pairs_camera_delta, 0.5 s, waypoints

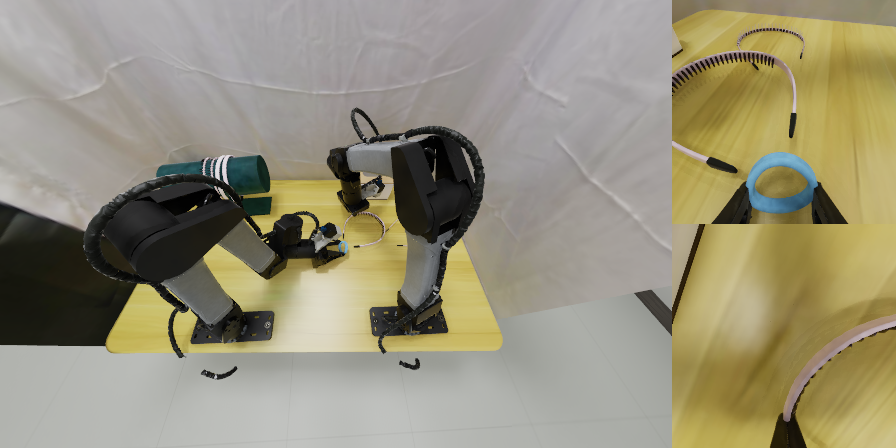R 66 -38 666, 16 50 85, 48 72 -51, 2. L 11 77 597, 89 5 45, 23 80 -55, 40. Camera 569, 1 -55 -83

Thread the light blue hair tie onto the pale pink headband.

R: position x=+0 y=+0 z=+0 grip=-2 | L: position x=-1 y=+5 z=-3 rotation rx=+0.8 ry=+1.2 rz=+0.4 grip=-40
